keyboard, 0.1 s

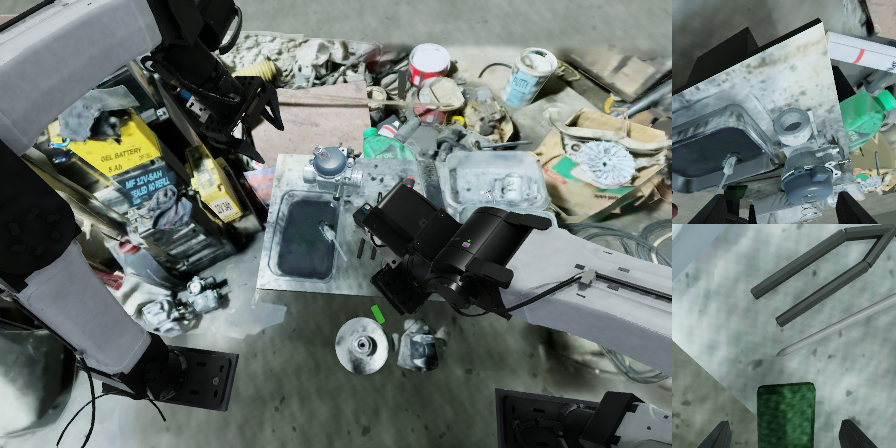R 67 513 126, -16 97 18, 74 0 67, 63. L -144 431 333, 37 93 -7, 46 -12 88, 65. Camera 562, -7 92 39, 100 7 0

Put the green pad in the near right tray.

R> a1 f8 w1 x1
